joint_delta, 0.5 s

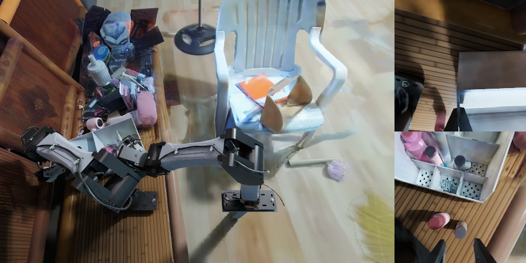R joints 80 101 73 -33 18 35, 119 183 109, 37 38 -85, 66 -75 -5, 34. L joints 61 66 52 -73 3 -54, 89 383 126, 5 2 -100, 90 42 6, 3. Camera -170 -28 856, 50 0 -87, 0 -100 0

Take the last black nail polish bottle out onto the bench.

R483717823311553623501 L500500500500500500497
